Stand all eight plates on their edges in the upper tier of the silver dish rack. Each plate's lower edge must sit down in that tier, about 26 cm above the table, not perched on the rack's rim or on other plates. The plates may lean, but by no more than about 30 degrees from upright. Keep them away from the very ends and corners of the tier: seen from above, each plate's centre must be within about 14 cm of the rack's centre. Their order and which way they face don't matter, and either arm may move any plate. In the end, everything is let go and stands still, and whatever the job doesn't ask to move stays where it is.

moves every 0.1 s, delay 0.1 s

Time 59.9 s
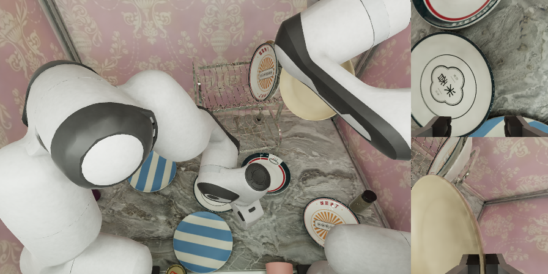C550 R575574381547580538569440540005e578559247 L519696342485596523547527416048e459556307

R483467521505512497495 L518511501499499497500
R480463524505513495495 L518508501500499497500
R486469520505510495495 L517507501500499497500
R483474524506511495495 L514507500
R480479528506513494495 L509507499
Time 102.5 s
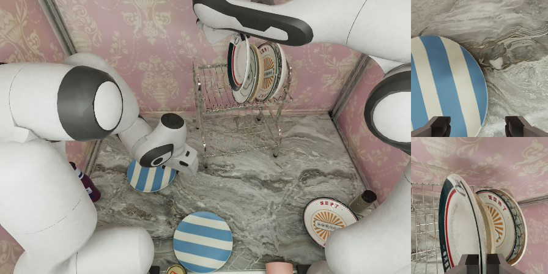C550 R530592423544588520589454507006e581561321 L465701377487599504593514467049e442558316

hold
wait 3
R500504500 L500506502
R501508500 L500512503
R502514501 L500520504
R502518501 L499527507
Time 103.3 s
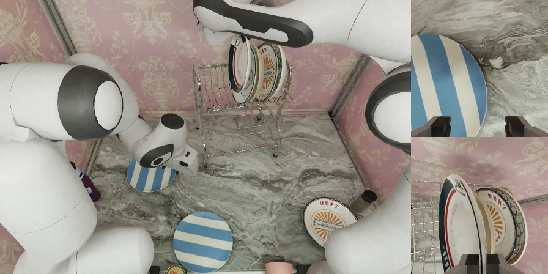C550 R531593423545587520588453507006e581561321 L465702377487599504594514468049e441559318

R501521501 L500530508
R500521500 L501530507
R498515499 L503523506
R497513498 L502519505
R495511497 L502515505501503500500
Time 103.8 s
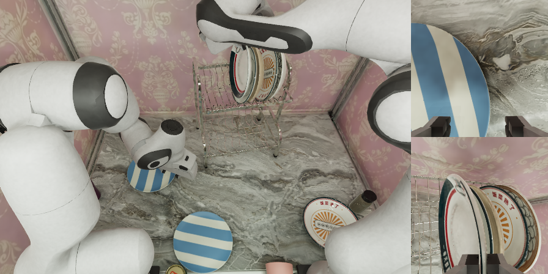C550 R532600424545587520587452509006e582560321 L464710378488599502594513469049e440563326

R495511497 L501513505502503500500
R495508497 L500509504502502501500
R494508498500501503494 L500510503
R493509499500501503494 L500510503
R493509499500501503494 L501510503
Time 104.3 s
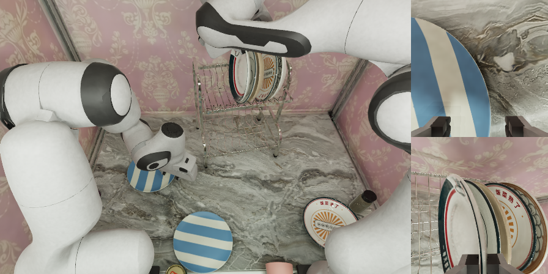C550 R531602423546586520587452509006e582560320 L464714378488599502594512468049e440566330

R492511499500501503494 L501510503
R491512499500501503494 L500509503
R491512499500501503494 L500507503
R491512499500501503494 L501505503
R491512499500502503494 L501503504502502500500
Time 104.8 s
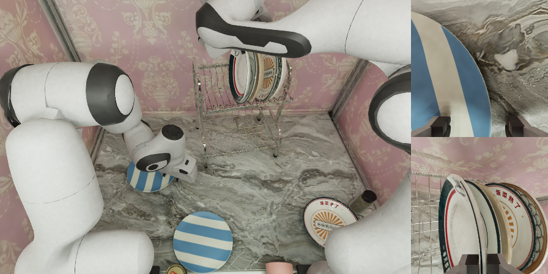C550 R531602423546586521587451509006e582560320 L464716378488599502594513468049e441567331

R492512499499502503494 L501503504502502500500
R492512499499501503494 L501502504502502500500
R492512499499501503494 L501503503
R492512499499501503494 L501502501
R492512499499501503494 L501502501
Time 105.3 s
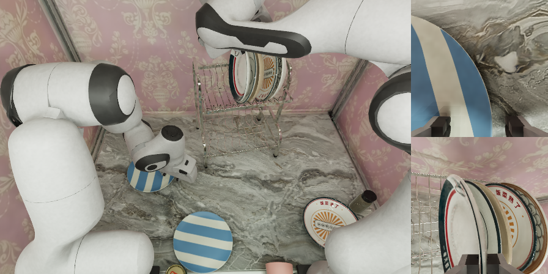C550 R531602423546586521587452508006e582560320 L464716378488599504593513467049e441568332

R492512499499501503494 L501502501
R492512499499501503494 L501502501
R494506499499501503494 L501502501
R495500500498501503494 L501502501
R496495500498500503494 L501502501
R496491500498500503494 L501502501
R496490500498500503494 L501502501
R496489500498500503494 L501502501
R496492500498500503494 L501502501
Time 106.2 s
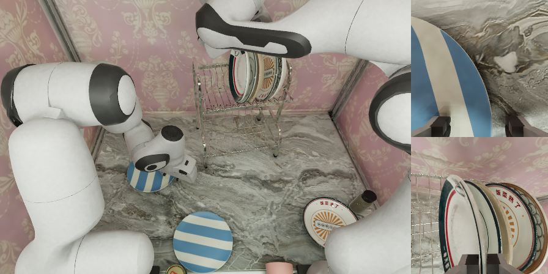C550 R531602423546586521587452508006e582560320 L464716378488599504593513466049e441568332

R496495500 L501502501
R496498501 L501502501
R496501501 L501502501
R496501501 L501502501
R495503501 L501502501
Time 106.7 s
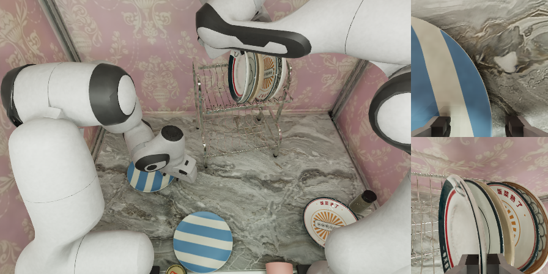C550 R531603423545587521588453508006e582560320 L464716378488599504593513466049e441568332

R495504500 L501502501
R495502500 L501502501
R495502500 L501502501
R495502500 L501502501
R495500501 L501502501
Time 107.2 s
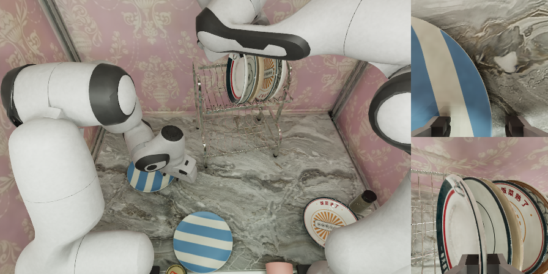C550 R530605423545587521588453508006e582560320 L464716378488599504593513466049e441568332

R496499501 L501502501
R496498501 L501502501
R496498500 L501502501
R496498500 L501502501
R496498500 L501502501
R496498500 L501502501
R496498500 L501502501
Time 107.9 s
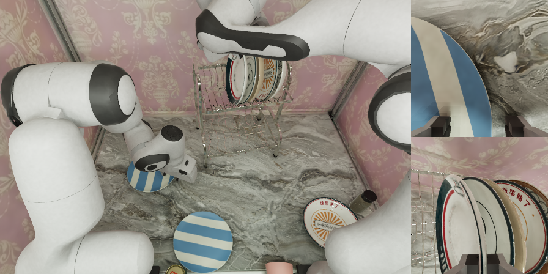C550 R530606423545587521588453508006e582560320 L464716378488599504593513466049e441568332

R497498500 L501502501
R498498501 L501502501
R499498501 L501502501
R500498502 L501502501
R500498502 L501502501
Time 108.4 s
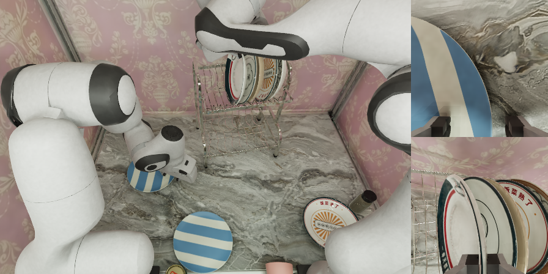C550 R529606423543588520589454508006e582560320 L464716378488599504593513466049e441568332

L501502501
L501502501
L501502501
L501502501
L501502501
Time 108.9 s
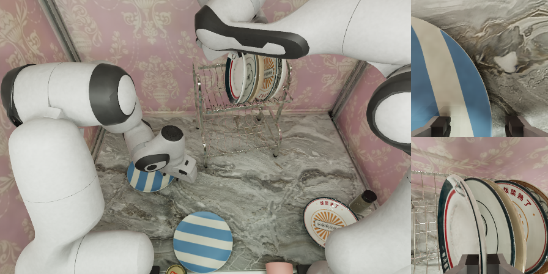C550 R529605423543588520589455508006e582560320 L464716378488599504593513466049e441568332

L501502501
L501502501
L501502501
L501502501
R501500500501500499514 L501502501500500501460
R501500501501500499514 L501502501500500501460
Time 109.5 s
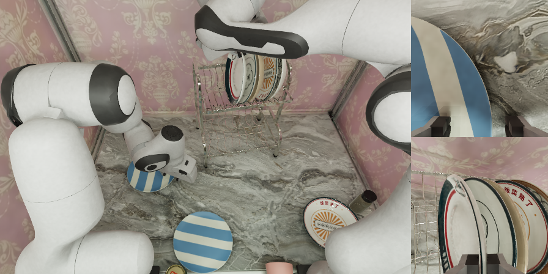C550 R529606423543588519589455508006e582560321 L464716378488599504593513466041e441568332

R498493499501500499513 L500495501500500501475
R495488498 L498487501500500501489
R493476489500498499500 L497476500500500500488
R492465482499496500500 L495465500499500500488
R497464473499493501500 L493461499
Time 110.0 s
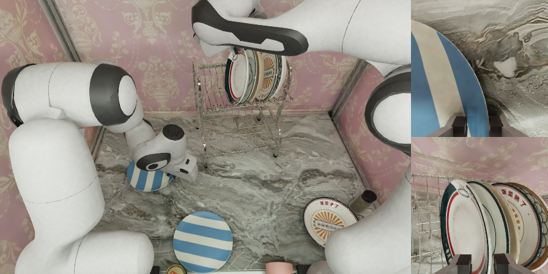C550 R526599421543588520589455509019e581559318 L465714380487599505594513468017e441566330

R502465464498491503500 L490460495499502499489
R507469457498490504500 L487464491499502499491
R515475453498489503505 L486467489498502499487
R519482451499489503505 L485469489498502499488
R522489452499489502500 L485470489498502500489
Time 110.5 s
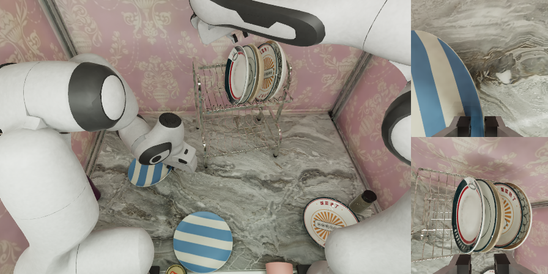C550 R525585411534592522590462522021e581555308 L464705383490599505594511468012e440561323

R528498452499488502500 L485471489498502499489
R533504453499488503500 L484471489
R534509460499490503500 L485474489
R539517463499490503506 L484475488498502499491
R541525464498489504506 L484476488
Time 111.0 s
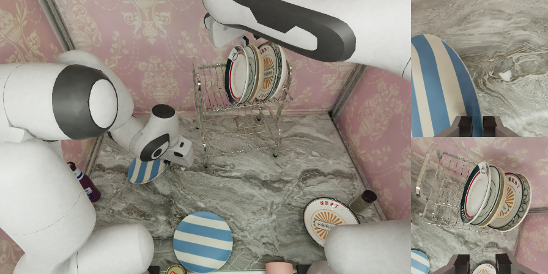C550 R531579394523595523586469541025e580551282 L462697384493600503594508468009e440557315

R538529467498489504500 L484478488498502499491
R540534469498489505500 L484478488
R540538470498489505500 L484478488498502499492
R541542470497489506500 L484478488498502499492
R532534476498493505500 L486482488
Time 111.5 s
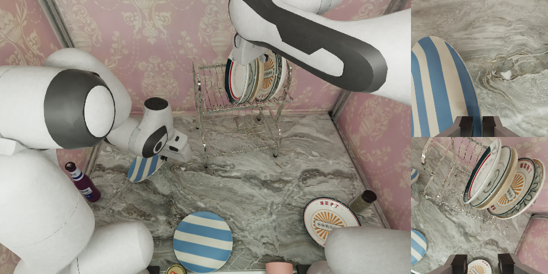C550 R541586386516597520579475556027e581552267 L460692385496600502595504468008e441555310

R532536478499493505505 L486482488499502499493
R532538480499492505505 L485482488498502498493
R535543479498490506500 L484480489498502498493
R530538482498493505500 L485482488
R531539481498493505500 L485481489498502499493
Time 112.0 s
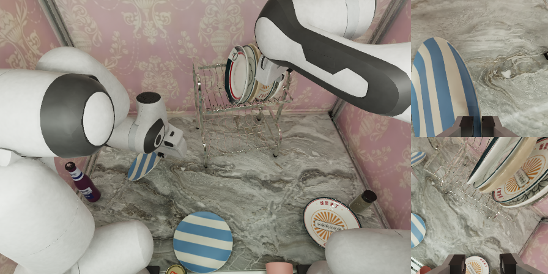C550 R551595381509598517572482567030e585553259 L457688385499600501595501468007e442554306

R531540481498493505500 L485480489498502498494
R534544480498492506500 L484479490498502497494
R529537482499494505500 L486481491499502497494
R530538482499494505506 L484479492498502497494
R530540481498493505506 L484476493498502496494
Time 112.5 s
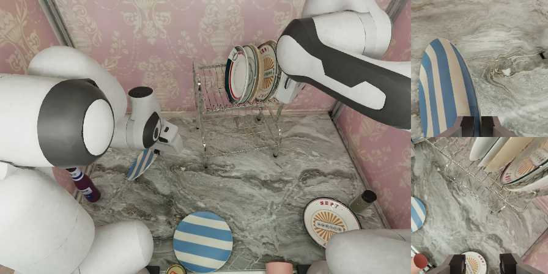C550 R561606377505599512564488576031e588554255 L454683385503600499595497468006e443552301

R532544479497491506500 L482472495497502495495
R526537482498494505500 L485475495498501496495
R527538482499494505500 L485473495498501495495
R527539481499493505500 L486471495498502494495
R530544479498491505500 L485468495498502493496
